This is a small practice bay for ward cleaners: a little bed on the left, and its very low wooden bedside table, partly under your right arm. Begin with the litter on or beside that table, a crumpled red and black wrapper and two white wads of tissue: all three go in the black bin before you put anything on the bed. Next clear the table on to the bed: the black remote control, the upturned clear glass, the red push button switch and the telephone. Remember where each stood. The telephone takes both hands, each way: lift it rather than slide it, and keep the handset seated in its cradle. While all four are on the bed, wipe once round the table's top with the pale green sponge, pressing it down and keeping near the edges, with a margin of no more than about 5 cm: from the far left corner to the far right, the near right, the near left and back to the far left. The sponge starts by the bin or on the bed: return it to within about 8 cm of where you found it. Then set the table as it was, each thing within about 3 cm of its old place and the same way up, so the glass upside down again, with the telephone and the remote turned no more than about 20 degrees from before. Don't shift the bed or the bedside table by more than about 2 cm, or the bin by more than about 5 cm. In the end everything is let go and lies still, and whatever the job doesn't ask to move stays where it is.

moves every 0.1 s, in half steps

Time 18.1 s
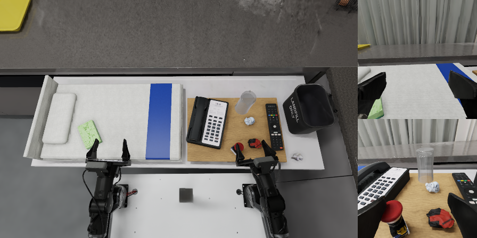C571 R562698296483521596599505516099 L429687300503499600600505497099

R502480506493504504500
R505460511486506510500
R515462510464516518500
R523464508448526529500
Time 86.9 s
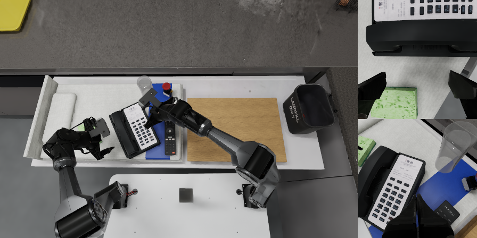C571 R465688327446578531560510580000 L418702305523592530543518412099

hold
hold
R529490492500504500500 L490492503500484500500
R562480483500508500500 L479486508502466499500
R603482474497514497500 L466476513504444499500
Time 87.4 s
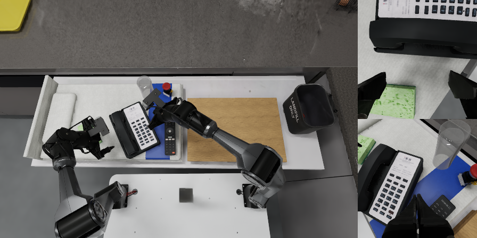C571 R471686325446578532561510579000 L417702305522593531552516416099

R626492469494518493500 L457466516506428498500
R640500468495520491500 L448462521508420498500
R646504466495520491500 L444464522510416497500
R646504464498522492500 L443468520510416497500
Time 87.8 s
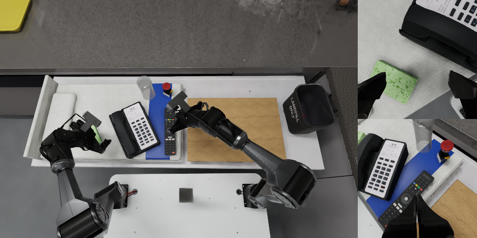C571 R494681319451579537569510572000 L411698307510593536582512445099

R647504462498522492500 L441468518512414497500
R645506462500524492500 L441468518513414496500
R645510462502526491500 L439468519515416496500
R642514465504528491500 L439470521515416496495
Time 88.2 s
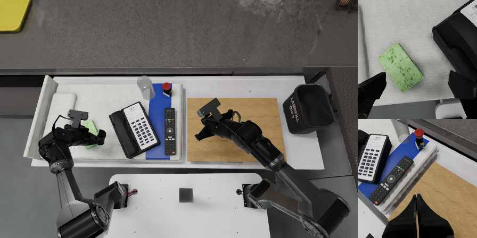C571 R518676312456577547578507562000 L404695308497592538599507489098

R636516467504530491500 L437472521515418496495
R609520474502526491500 L435478522515418496500
R585524483499522490500 L435484522516420498500
R546530496495512491500 L447510519515440500500
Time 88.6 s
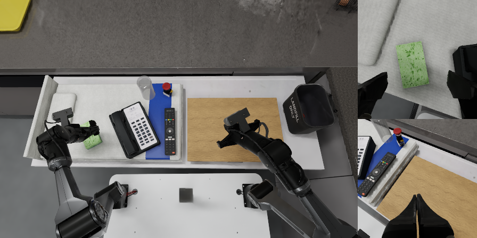C571 R536673306463573557586503552000 L397694309486592536594501535094

R522534504491506490500 L459532516511462503500
R505536511489502491500 L473528514508482506500
R499536511489502491500 L478512512507494509500
R497536511490500492500 L480496512508498512500
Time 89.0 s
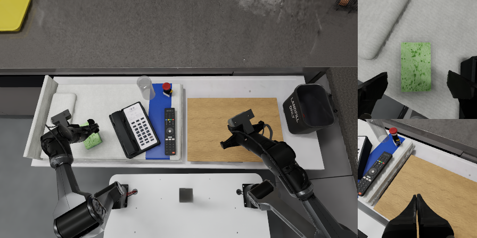C571 R538673306464573558586502550000 L395699310484593534589498547094

R495536512490500492500 L481492514508502512500
R494530510492500494500 L482492511508502512500
R496520509495500495500 L482490511508502512500
R498512507 L486492510507502511500
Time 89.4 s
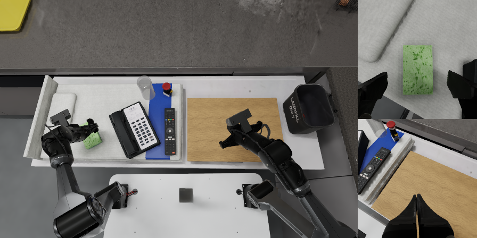C571 R538676306466576556587502550000 L394699310481592535588500547094

R497504505 L491492507504502507500
L497494503
L498494501
L500494500
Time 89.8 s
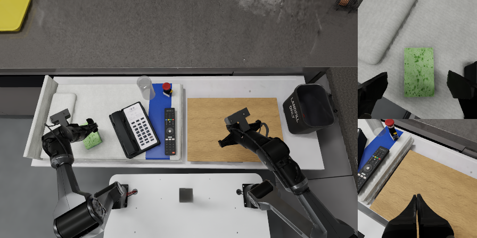C571 R538677307467577555587501550000 L393699311479591537589502546094

L500496500
hold
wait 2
L501530502499500498500
L501562504499498496500
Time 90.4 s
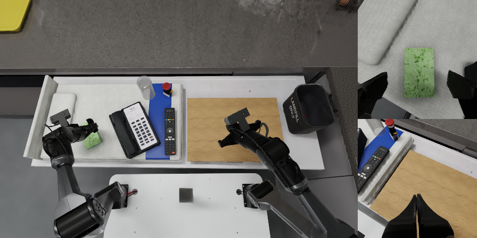C571 R538677307467577555587501550000 L393699311479590537589502546094

L500580506
L498582509
L499564511
L501546510
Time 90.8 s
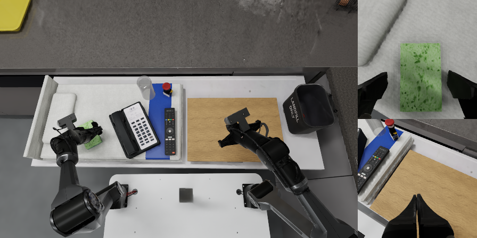C571 R538677307467577555587501550000 L392711311479591536589502546094

L502528508
L503516503
L504510501
L506508498
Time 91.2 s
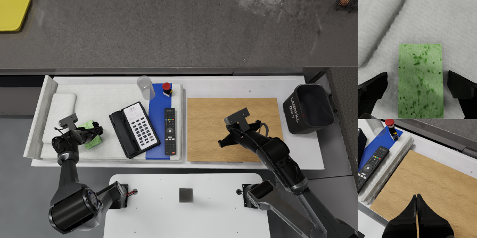C571 R538677307467577555587501550000 L392713312479590537589502546094

L506508498
L504508501
L504508501499498496460
L502506499499498498460
L502502499499500498460
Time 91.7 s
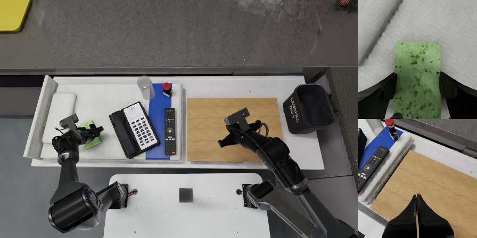C571 R538677307467577555587501550000 L392714312480591537588501547061

L500500500499500498460
L500500500499500498460
L499500498498500501460
L499500498498500501460
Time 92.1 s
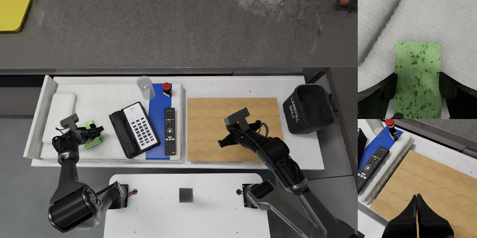C571 R538677307467577555587501550000 L393715312481591537589500547061

hold
hold
hold
hold
L500452508505500503490
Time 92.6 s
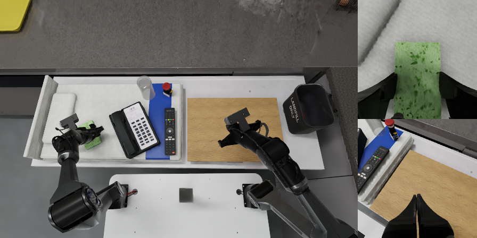C571 R538677307467577555587501550000 L393715312480591536588500547061

L503406518511500503490
L534372524517504502490
L565362526518508499490
L597372521517512493490
